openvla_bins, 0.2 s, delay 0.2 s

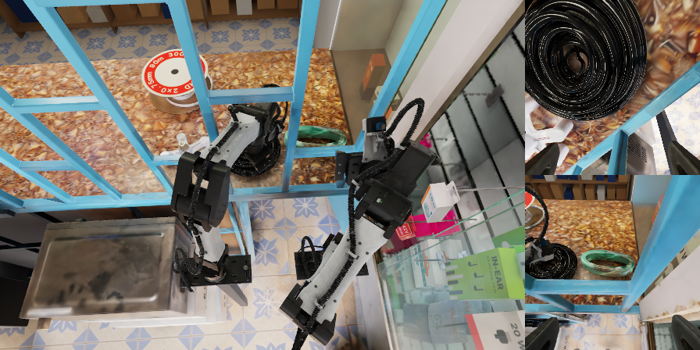R 225 -52 695, -5 -50 87, 100 -8 1, 94. L -32 -60 932, -7 30 95, 66 73 -18, 94. Camera 933, -2 -46 -89

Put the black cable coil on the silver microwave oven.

128 128 128 128 128 128 255 136 119 136 135 127 101 255
